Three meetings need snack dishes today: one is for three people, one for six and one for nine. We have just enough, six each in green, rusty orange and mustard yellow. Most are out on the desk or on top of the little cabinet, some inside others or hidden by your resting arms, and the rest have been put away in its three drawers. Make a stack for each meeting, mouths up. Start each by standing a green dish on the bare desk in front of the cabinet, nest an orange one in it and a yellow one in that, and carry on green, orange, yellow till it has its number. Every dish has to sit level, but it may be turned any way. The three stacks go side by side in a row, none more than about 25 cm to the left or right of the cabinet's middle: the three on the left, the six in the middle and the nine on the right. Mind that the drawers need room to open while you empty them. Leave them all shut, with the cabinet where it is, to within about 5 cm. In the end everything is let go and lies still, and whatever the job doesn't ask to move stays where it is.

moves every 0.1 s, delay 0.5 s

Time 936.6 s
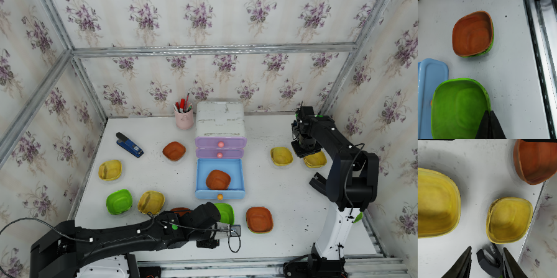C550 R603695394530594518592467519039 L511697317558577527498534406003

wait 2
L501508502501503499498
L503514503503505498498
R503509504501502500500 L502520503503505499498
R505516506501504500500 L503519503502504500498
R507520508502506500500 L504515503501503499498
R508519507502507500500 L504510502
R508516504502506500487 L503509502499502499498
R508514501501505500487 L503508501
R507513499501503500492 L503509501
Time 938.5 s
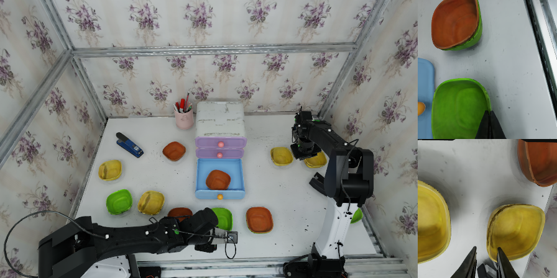C550 R605705396530594516593467514026 L510708317558577526493536407003

R503503499 L501504500
R503503499 L501503500
R503503499
R502503498
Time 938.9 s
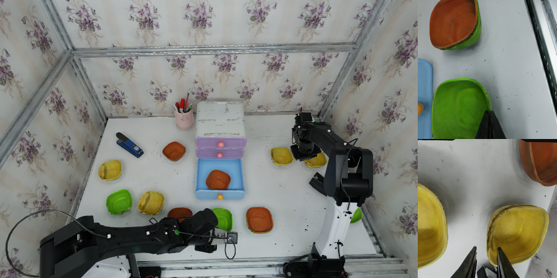C550 R606706396530594516593467514026 L510708317558577526493537407003

R501503498
R500502499 L499502499
L499502499
L499502499
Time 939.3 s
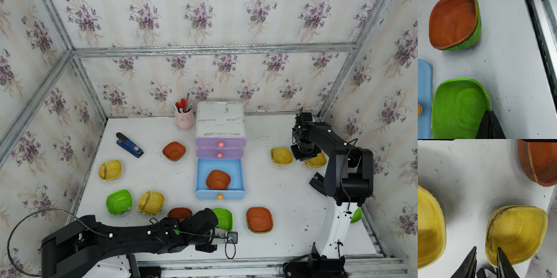C550 R606706396530594516594467513026 L511709317559577525493536407003

L499502499
L499501499
L498501499
L498501499
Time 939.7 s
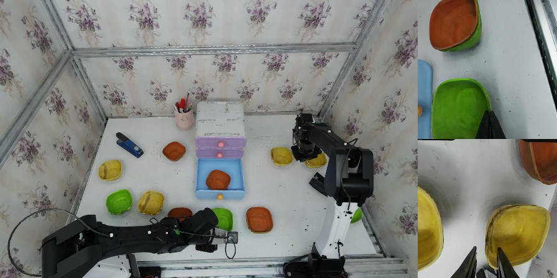C550 R606707396530594516594467513026 L511709317559576525492536407003

R500499500500500499474 L498501499
R500499500500500499474 L498501499
R499499500500500500491 L498501499
L498501499
L498501499
L499501499
L499501499
L499501499
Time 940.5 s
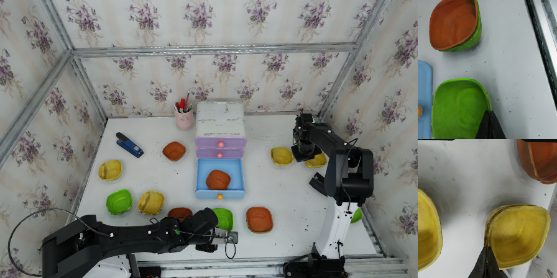C550 R607707396531594516594467513002 L511709317559576525492536407003

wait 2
R499488491496500500498 L499501499
R499477482491500500498
R500463487495501500498
R501453495499503500498
R495453494503503500498 L499501500500499501525
R488453490505504499498 L499501500500499501525
R480461479504503499498 L501499501500499500517
R473465474505502499498 L506495504502499497500
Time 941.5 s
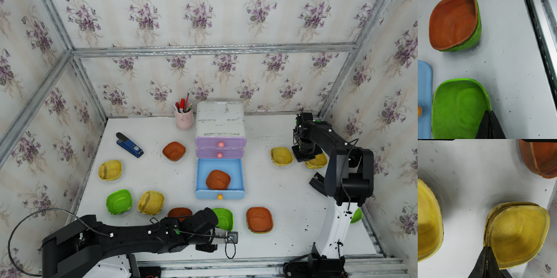C550 R607703393531595511594468514002 L511709317559577525492536407003

R471472469504502499498 L503484501501497497500
R472480465503503499498 L499474497499494499500
R473485464502503499498 L501459498497488496500
R473488464502503499498 L505449502496483493500
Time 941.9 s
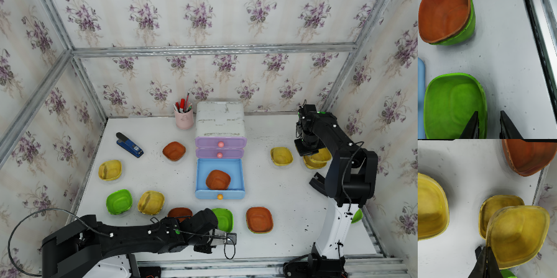C550 R604693392531594512594468510002 L508711316555580523491533406026

R473489464502503499498 L502454509494478493500
R473489465502504499498 L497464514492475495500
R474490465502504499498 L492473520491473496500
R475491464502504499498 L491476524491473495500
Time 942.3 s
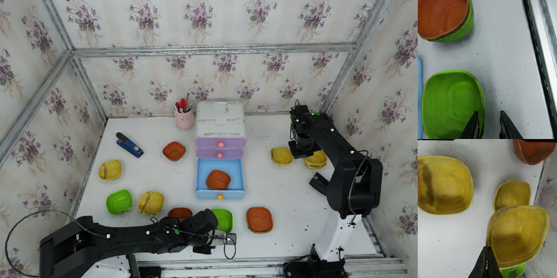C550 R594688383531594514594468509002 L509706314555580522494530405026

R476492463502504499498 L490478531492472494500
R476492463502505499498 L491479535492473494500
R476492464502505499498 L491483537492473494500
R476493463502505499498 L491487539491473494500
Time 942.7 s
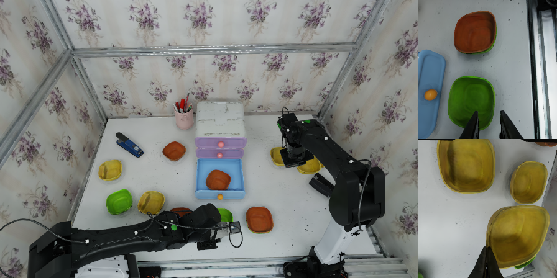C550 R584687373531594513594468509002 L510694316556579527515522404026

R477493463502505499498 L490492540491474494500
R478493462501505499498 L490493542491474493500
R478493463501505499498 L491494542492475493500
R479494463501505499498 L492494542492476493500
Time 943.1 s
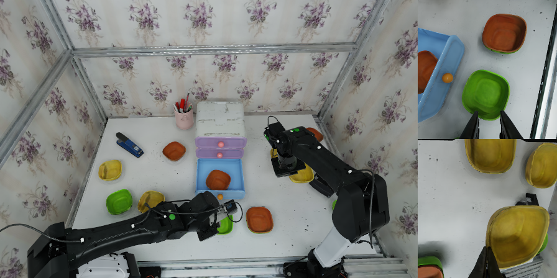C550 R574686363531594513594468508002 L507689326551579534542512410026

R478494462501504499498 L493495542492476492500
R478494462501504500498 L493496542491475492500
R477495463501503500498 L492498541491475492500
R477496464 L493500541491475492500
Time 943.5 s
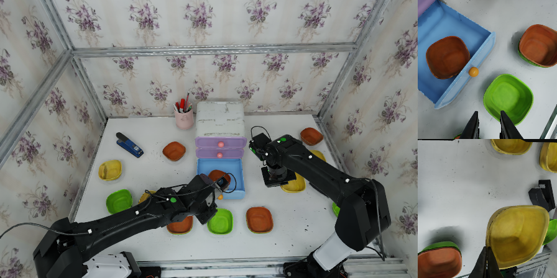C550 R564686353532594514594467506002 L503689338543581539566501425026

R477498464499502501499 L492503540492475493500
R477500466499502501499 L492505539492476493500
R485499476 L495502528495482495500
R487502479499502499498 L496502524497486496500
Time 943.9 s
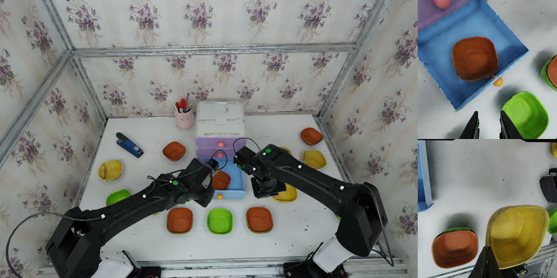C550 R554686343532593515594466506002 L499690351538583541583490445026

R487502482499501499499 L497502521498489497500
R487502482 L496503522498489498500
R489501484 L495503520499491498500
R494502488 L497499514501494499500
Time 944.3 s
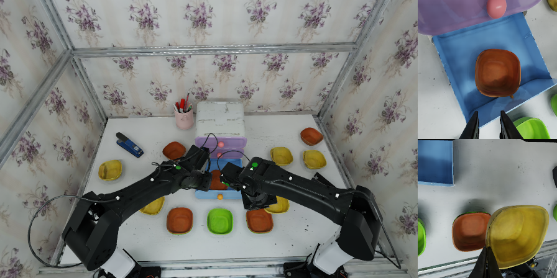C550 R545686333531594517594468508002 L496693362532585541593481468026

R497503490499501500499 L499496510502497499500
R498504491 L501494509503498499500
R498506491498500499499 L501494508503499499500
R499508491 L501494508503499499500
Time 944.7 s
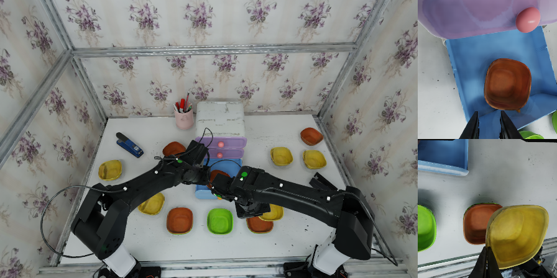C550 R540688329531593517594467508002 L495696367529587540595478479026

R499509491498499498499 L501494508503499499500
R500509491 L501495508
R501506492 L501496506
R502503494 L500498504
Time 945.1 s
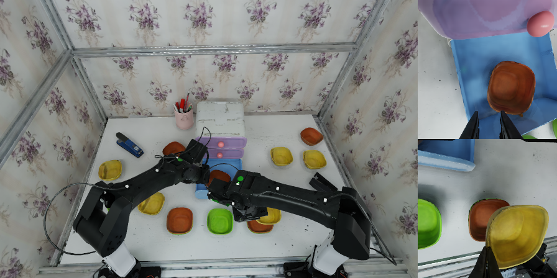C550 R538689327531594517594468507002 L494696367529587540596477481026

R503502495
R503501496
R503501495
R503501495
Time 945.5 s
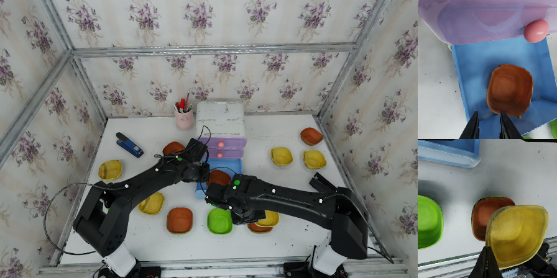C550 R537691325531594517594467508002 L495695369530586542595476481026

R504501496
R503501497
R503500498
R502499499
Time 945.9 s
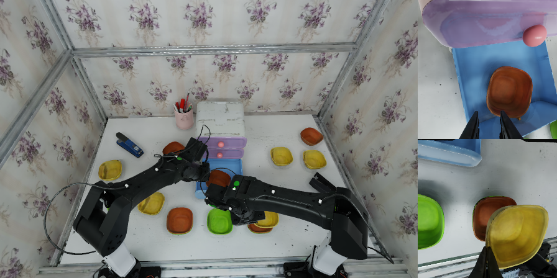C550 R537691325531594517594467508002 L495694369530586542595476482026

R502499499
R502499499
R502499499
hold
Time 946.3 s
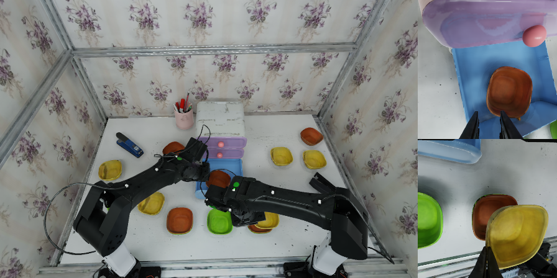C550 R537692324532594516594467508002 L495694369530586542595476482026

hold
hold
hold
hold
R491509507503499502499
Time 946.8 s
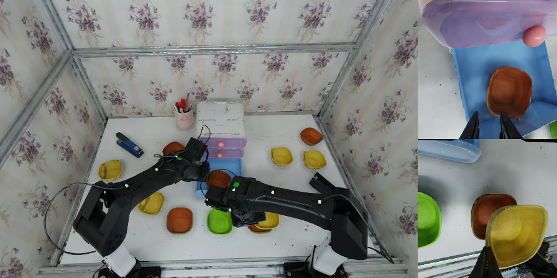C550 R538692324532593515594466508002 L495694369530586542595476482026

R483519513506499504499
R483527513506498503499 L505510505504500500500
R485532512505499502499 L510520511508499499500
R493528509504499500499 L510531506506500500500
R498524506503499498499 L507540497502500501500
R498515505502499499499 L505535491499501502500
R496509504502500501499 L503530489497501502500
R494505504502500502526 L502520490497501501500
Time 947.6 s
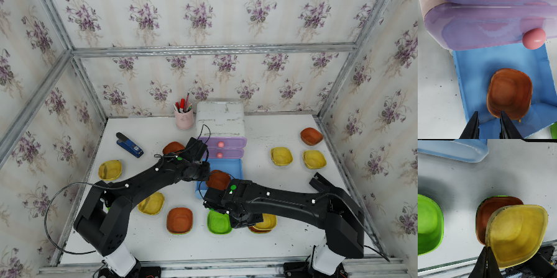C550 R536698325532593516594466509002 L496695372530584546595476482026

R495504504501500502526 L501514490497501500500
R495503504501500502518 L500506494497501499473
R495503503 L499501498498500499473
R496488504502498499500 L500501497498500499491
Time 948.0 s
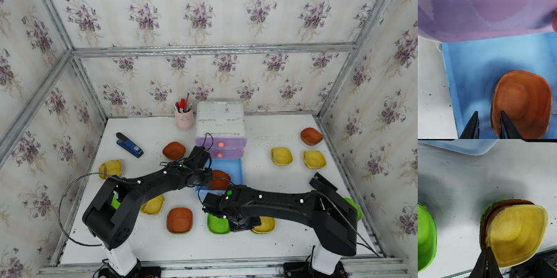C550 R537704324534593516593464510002 L497706371528585545596479481026

R497474505503496496500 L501502496
R493464514507492499500 L501502496
R491460522511488502500 L501502496
R500467532512488503500 L496494490494500502496
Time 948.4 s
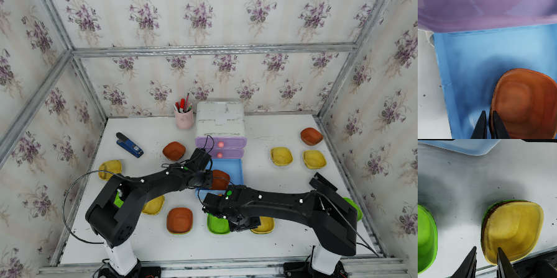C550 R537704324534593516593464510027 L497708370528585545596479481005

R506470540514488504500 L490486483491500504496
R510475547514489504505 L492471484492500503496
R512481552514490504505 L495460487496500501496
R513487552514490503500 L497450491499499499496
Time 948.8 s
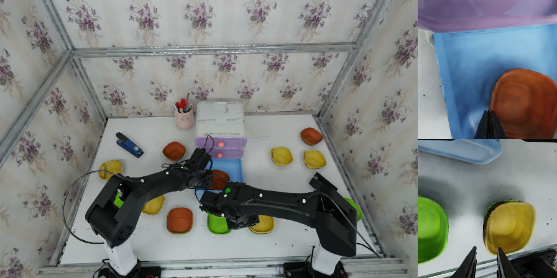C550 R534697327532592520593465513027 L497708370528585545596479481005

R512490552514490503500 L498447493500498497496
R511489552514490504500 L498449492500494497496
R510488553515490504500 L498451491500490497496
R510488554516490504500 L497458481500486497496
